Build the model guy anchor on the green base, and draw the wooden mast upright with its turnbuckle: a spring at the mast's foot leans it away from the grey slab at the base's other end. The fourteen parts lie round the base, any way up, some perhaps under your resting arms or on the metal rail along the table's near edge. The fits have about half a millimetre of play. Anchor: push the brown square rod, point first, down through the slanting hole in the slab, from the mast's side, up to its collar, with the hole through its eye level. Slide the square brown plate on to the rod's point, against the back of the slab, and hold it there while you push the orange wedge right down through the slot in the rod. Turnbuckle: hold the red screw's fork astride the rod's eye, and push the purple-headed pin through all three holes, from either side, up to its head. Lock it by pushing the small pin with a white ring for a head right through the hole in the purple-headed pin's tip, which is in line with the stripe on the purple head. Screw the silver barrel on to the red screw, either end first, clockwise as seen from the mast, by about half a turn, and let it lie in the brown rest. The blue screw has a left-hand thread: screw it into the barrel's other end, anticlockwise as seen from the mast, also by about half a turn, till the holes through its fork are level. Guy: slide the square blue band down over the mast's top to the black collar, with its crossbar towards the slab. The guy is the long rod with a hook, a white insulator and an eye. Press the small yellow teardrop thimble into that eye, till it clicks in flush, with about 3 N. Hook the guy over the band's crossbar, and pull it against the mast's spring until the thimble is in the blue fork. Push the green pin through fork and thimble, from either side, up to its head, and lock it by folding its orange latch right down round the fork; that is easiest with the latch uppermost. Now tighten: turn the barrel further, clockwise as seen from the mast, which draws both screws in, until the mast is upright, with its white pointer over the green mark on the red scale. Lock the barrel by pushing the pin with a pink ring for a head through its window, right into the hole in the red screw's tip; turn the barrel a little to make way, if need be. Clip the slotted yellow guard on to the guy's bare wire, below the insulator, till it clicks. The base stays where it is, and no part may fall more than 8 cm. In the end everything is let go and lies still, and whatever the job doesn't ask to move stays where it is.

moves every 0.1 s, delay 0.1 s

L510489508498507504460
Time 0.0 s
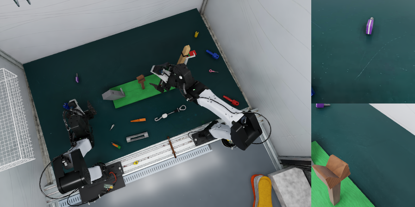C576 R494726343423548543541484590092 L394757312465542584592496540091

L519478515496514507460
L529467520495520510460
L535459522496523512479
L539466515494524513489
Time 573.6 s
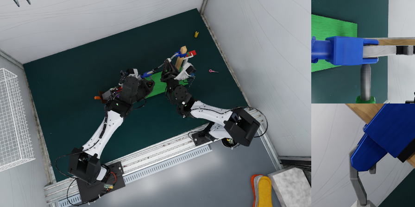C576 R511706354479491597557579520022 L492725332557556560556420522014

R483525496495492491490 L497501502
R483525496495492491490 L497500502
R483525496495492491490 L497501502
R483525496495492491490 L497501502
R483525496495492491490 L497501502
R483525496495492491490 L497501502
R483525496495492491490 L497501502
R483525496495492491490 L497500502
R483525496495492491490 L498500501
R483525496495492491490
R483525496495492491490
R483525496495492491490
R483525496495492491490
R483525496495492491490 L498500501
R483525496495492491490
R483525496495492491490
R483525496495492491490
R483525496495492491490 L498500504
R483525496495492491490 L497500506
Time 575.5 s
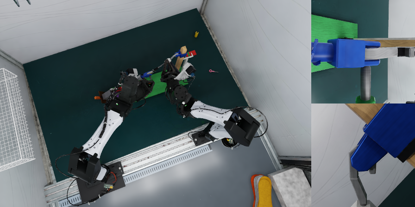C576 R511706354479491597557579520022 L491725332557556559556420522014

R483525496495492491490 L497500508
R483525496495492491490 L496500509
R483525496495492491490 L496499510
R483525496495492490490 L496499508
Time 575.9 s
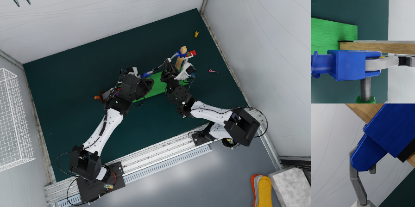C576 R511706354479491597557580520022 L491725334557556559556420522014

R483526496495492490490 L496499508
R483525496495492490490 L497500508
R483526496495492490490 L497500508
R483525496495492490490 L496500509
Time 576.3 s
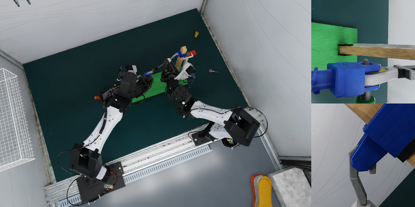C576 R511706354479491597557580520022 L490725336558557559556420522014

R483525496495492490490 L496500510
R483526496495492490490 L496500510
R483525496495492490490 L496500508
R483526496495492490490 L498500505
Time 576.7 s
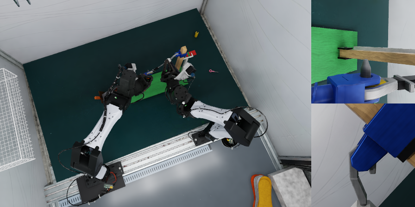C576 R511706354479491597557580520022 L490725338558557559556420522014

R483526496495492490490 L498500504
R483525496495492491490 L498499504
R483526496495492490490 L498500504
R483525496495492490490 L498500504
R483525496495492490490 L498500504
R483526496495492490490 L497500504
R483525496495492490490 L498500504
R483526496495492490490 L498500504
R483526496495492490490 L498500504
R483525496495492490490 L498500504
R483525496495492490490 L498500504
R483525496495492491490 L498499504
R482525496495492491490 L498499504
R482525496496492491490 L498499503
R482525496496492490490 L498499503
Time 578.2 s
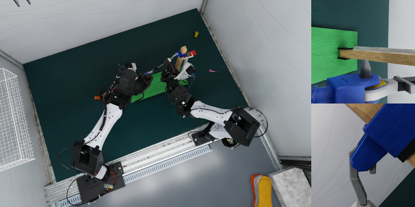C576 R511706354480491597557580519022 L490725339558557559556420522014

R482525495496491490490 L498500502
R482525495495491490490 L498500502
R482526495495491490490 L498500502
R482526495495491490490 L498500502
R482526495495491490490 L498499502
R482526495495491490490 L498499502
R482525495495491490490 L498499502
R482526495495491490490 L498499502
R487519497497493493490 L498499502
R492512498498496495490 L498499502
R497506499499498498490 L498500502
R501500500500500500490 L498499502
R501500500500500499538 L498500502
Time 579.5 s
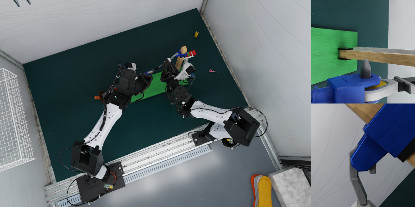C576 R511706354480491598557580519022 L489725339558557559556420523014

R500501500500500499538 L499500502
R500501500500499499529
R502497501 L499506496
R503495501 L500507495497501501490
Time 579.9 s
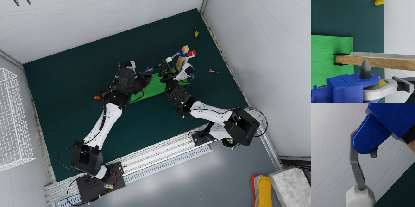C576 R510708354479494598559579518058 L489723341557554561555419520014

R503494501 L500507495497501501490
R503493501503500502500 L501508495497501501490
R505493491503500502500 L501507495497500501490
R507494481503500502500 L501507495497500501490
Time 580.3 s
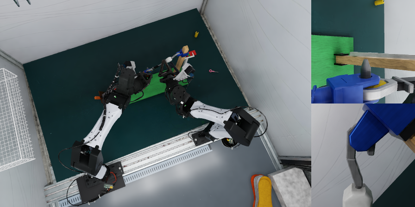C576 R510709353479494598559579517058 L489723341557554561555419520014

R509494474503500502500 L500508495497500501490
R512493473503502502500 L501508494497501501490
R523489475501506505500 L501507494497501501490
R531488477499509507500 L501508494496501501490
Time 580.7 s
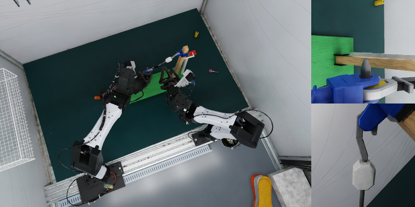C576 R511709344476494597557580519058 L489723341557554562555419520014

R536486481498511509500 L501508494497501501490
R529491489498510507500 L501507494497501501490
R525499493498509504500 L501508494497501501490
R521504494497508502500 L501508494496501501490
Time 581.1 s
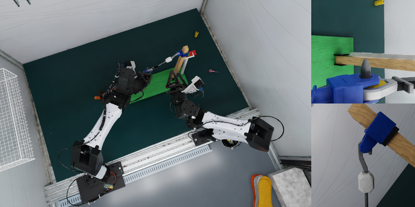C576 R519704338483493598551585515058 L489723341557554562555419520014

R521502493498507503500 L501508494496501501490
R519498493499506504500 L501508494497501501490
R517499495499505503500 L501508494497501501490
R512500498499504502500 L501508494496501501490
